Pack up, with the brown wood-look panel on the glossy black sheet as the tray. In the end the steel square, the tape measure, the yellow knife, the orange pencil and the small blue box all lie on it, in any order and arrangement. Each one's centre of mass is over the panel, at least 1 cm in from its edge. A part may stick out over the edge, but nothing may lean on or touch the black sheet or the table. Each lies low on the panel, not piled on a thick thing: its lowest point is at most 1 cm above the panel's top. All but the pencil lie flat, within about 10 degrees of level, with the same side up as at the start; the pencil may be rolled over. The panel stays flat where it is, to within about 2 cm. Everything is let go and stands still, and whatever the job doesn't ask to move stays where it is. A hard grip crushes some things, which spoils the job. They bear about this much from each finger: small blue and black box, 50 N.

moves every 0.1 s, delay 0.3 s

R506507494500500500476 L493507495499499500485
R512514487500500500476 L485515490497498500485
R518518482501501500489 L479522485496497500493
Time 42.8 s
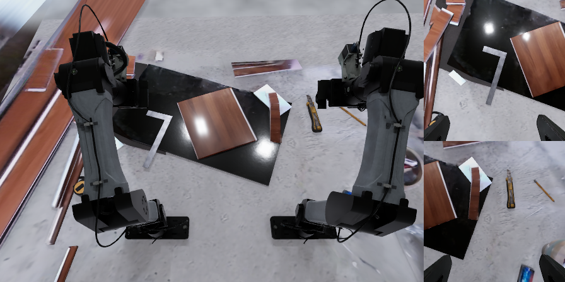C561 R578639358501587550600500498093 L439639359500587550600499501092

R519515480504500499500 L477522484498499500500
R519515480505499499500 L477521483499500500500
R520517480504499499500 L478522483499501500500
R519518481504499500500 L479523483498501500500
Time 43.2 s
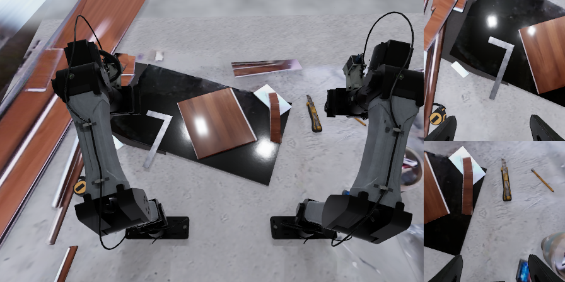C561 R584646353503589546600500494069 L433646355498590544600498508078

R519518482504498500500 L479523483498502500500
R518517482504498499500 L479522484498502500500
R517517483505498499500 L478522484499502501500
R516518482505498498500 L478523484499502501500
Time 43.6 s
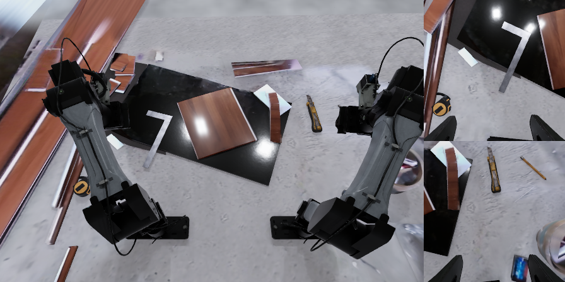C561 R593654345505589546599501487069 L424655348496592539599498513078

R515518481505498498500 L478523484499501500500
R513518479504498498500 L478523485498501500500
R512518479504498498500 L478524485498501500500
R510518478505497497500 L477527485497501499500
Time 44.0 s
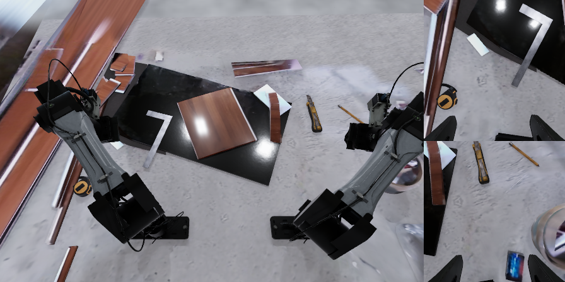C561 R600662338507588546598502482069 L415664342495594534598499518078

R509519478505497497500 L477528485497501499500
R506519477505497497500 L476528485497501499500
R505518477505498496500 L477528485496501499500
R503518476505498496500 L476528484496501498500
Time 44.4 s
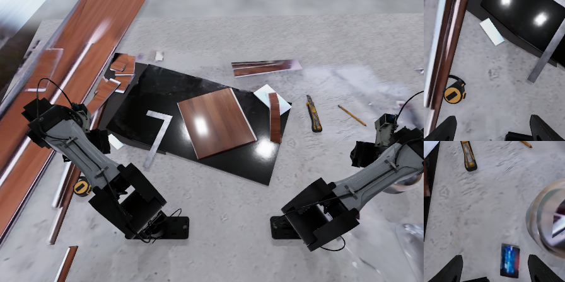C561 R605671328508588546597503477069 L407672335494595530597499522078

R502517476505499495500 L476529484496501499500
R501518476504499495500 L475529483496500499500
R501518476504500494500 L475529482495500499500
R500519476504500494500 L474529481494499499500
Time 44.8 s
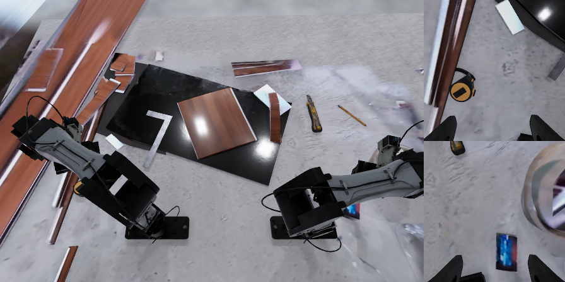C561 R607680317509588547596505472069 L398681330495596526597499526078

R500519477504500494500 L475529481494499499500
R501511487503498494500 L484520486496501500500
R502510490503497494500 L490514489497501500500
R502512491503498495500 L493509493
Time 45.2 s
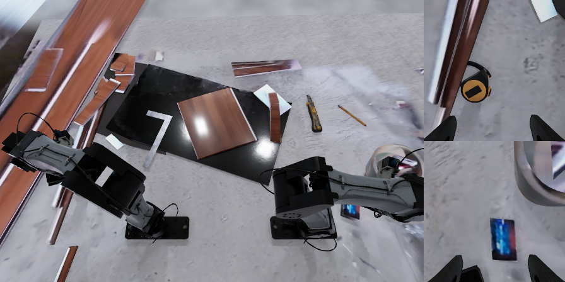C561 R607688307512587547594506465069 L389690324495598521596498529078

R501514491503499496500 L493510494
R501510495503498496500 L495509495498501500500
R501508497503498496500 L496508495
R502507498502498496500 L495508495
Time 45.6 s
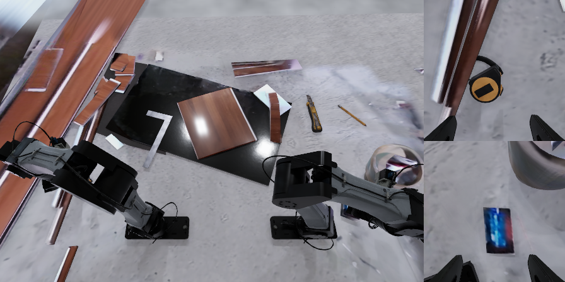C561 R606693302515587547593503463069 L385694321495598519595499530078

R502506499502498497500 L495507495
R502505500503498497500 L495508495498500499500
R502505500503498497500 L495508495
R503503501503498497500 L495507496
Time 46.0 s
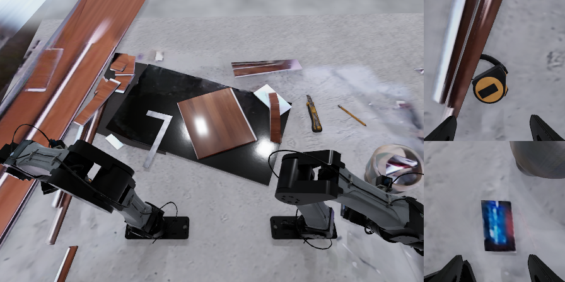C561 R606698300515587548593504464069 L384696320495598517595499531078

R503503502502497497500 L495504497
R503504503502497497500 L497502499
R502503503502498497500 L497502499
R502501503503498498500 L497502499
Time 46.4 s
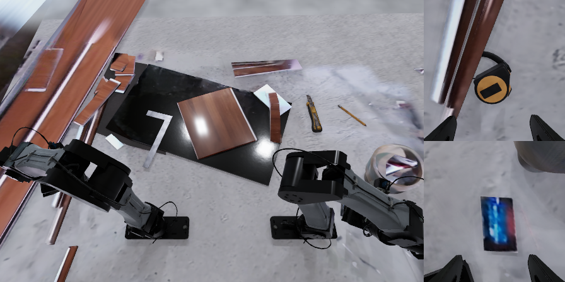C561 R605700299515586548593504465069 L383698318496599516595498531078

R503499503503499497500 L497502499
R504498503502499497500 L498501499
R504497503502499497500
R503497503502499497500
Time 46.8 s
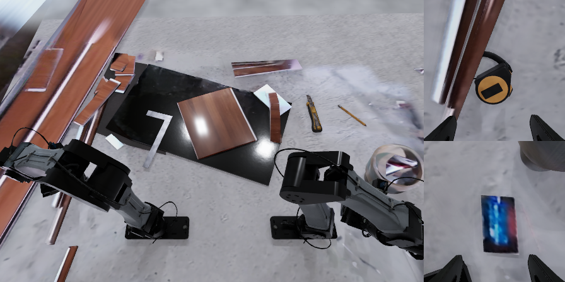C561 R605701299514586548594504466069 L383698318496599516595499531078

R503497502502500497500
R502498502
R501499501
hold
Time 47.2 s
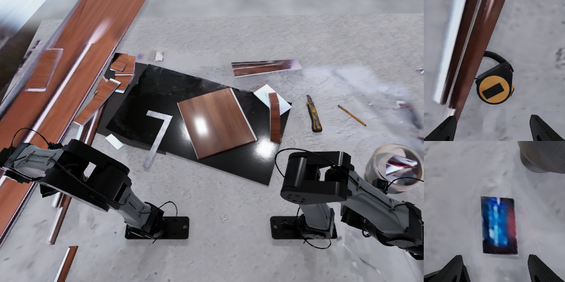C561 R606701299514586549594503467069 L382698318496599516595499530078

hold
hold
hold
R503509502500499500500 L500509501
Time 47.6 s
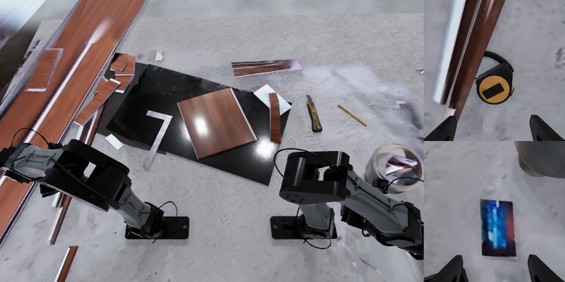C561 R606701300516585550594502467069 L382698318496599516595499530078

R506517505 L500519502500499500500
R503522509501498503500 L504526502
R500522511501499505500 L507526501499498497500
R499519510501500505500 L506521502499497498500
R498514507501501505500 L506515501499497498500
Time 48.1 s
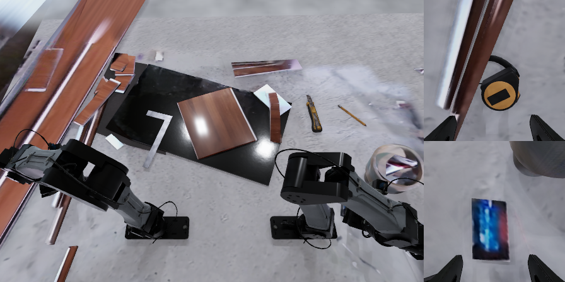C561 R608704300519585550595498468069 L381701319494598517595501530078

R497512506501501505500 L506513502499498498500
R498510505501501504500 L506511503
R498508504501501504500 L506509503
R498507504501501504500 L507509503
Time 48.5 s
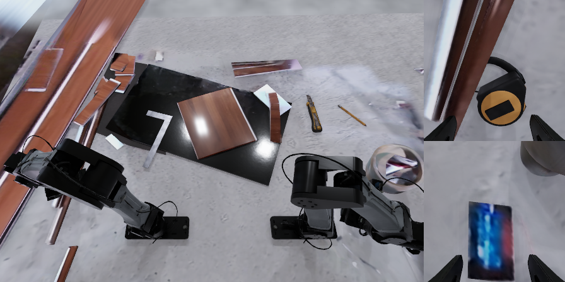C561 R609710302517585550595499470069 L380708318494599516595501532078

R498508505500501503500 L506509504
R498509506500501503500 L507511504
R497510505500501504500 L507511504
R497508503500502504500 L507509503
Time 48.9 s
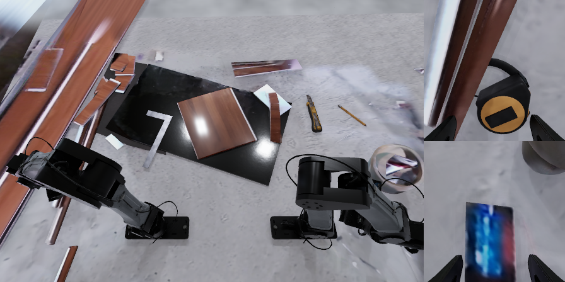C561 R609712303516585551595499470069 L380710319493599516594501533078

R496505502500501504500 L507506503
R497503502500501503500 L507506503
R498502502500501503500 L507506503
R498502502500501503500 L507506503
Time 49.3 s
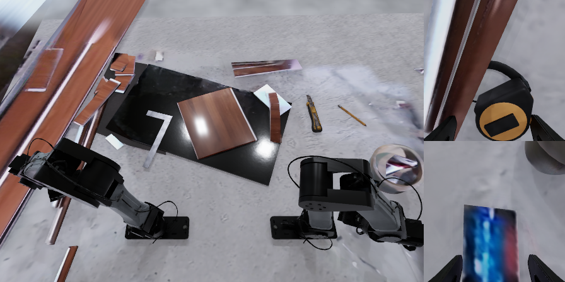C561 R609714304516585551595499470069 L380712319493599516595501533078

R498502501500501503500 L507506503
R498502501 L505505502
L504504502
L503504501
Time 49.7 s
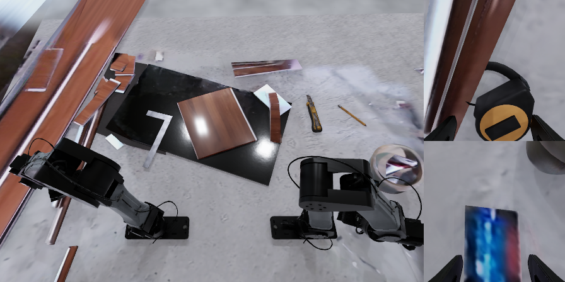C561 R609714304516585551595501470069 L381712319494599516595501533078

L502502500
hold
hold
hold
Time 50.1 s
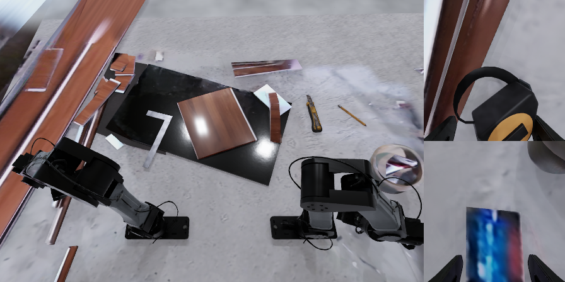C561 R609714305515585551595502469069 L382713320495599516594500533078

L502500501500500500514
L505500502500500500514
L505499501500500499507
L505499500
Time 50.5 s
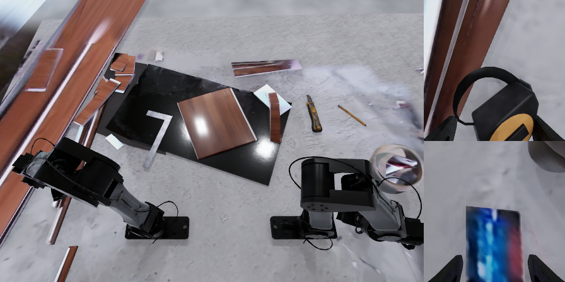C561 R609715304515585551595502469069 L382713320495599516594500533081

L504499500
L504499500
L504499500
L504499500
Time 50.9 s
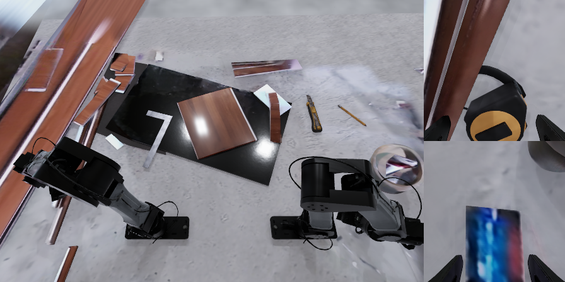C561 R609715304515585550595502469069 L382713320494599515594500533091

L504499500
L503499501
L503499501
L502499501
L502499501
L501499501
L501499501
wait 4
R500500500500500500495 L500499501501500500495
R500500500500500500495 L500499501501500500495
R500500500500500500491 L500499501500500500491
R500500500500500500491 L499499501500500501491
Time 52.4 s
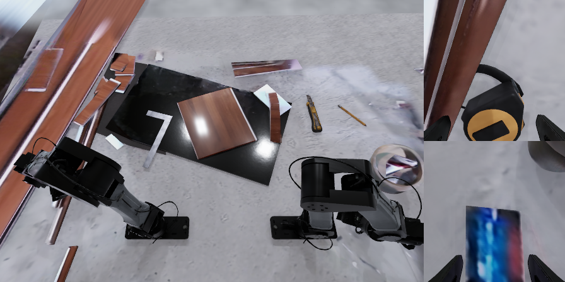C561 R609715304515585550595502469068 L382713320495599515594500533090

R500500500500500500491 L499499500500500501491
R500500500500500500491 L498499500500500501491
R500500500500500500491 L496498500500500502491
R501500500500500500493 L495498500500500502491
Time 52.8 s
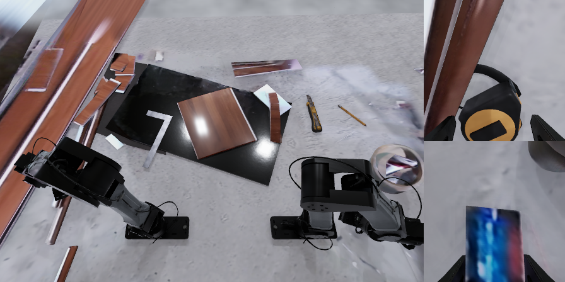C561 R609715304515585550595502469056 L383713320496599516594498533078

R500500500500500500495 L495498500500500502491
L496498500500500502491
L496498500500500502491
L496498500500500501491
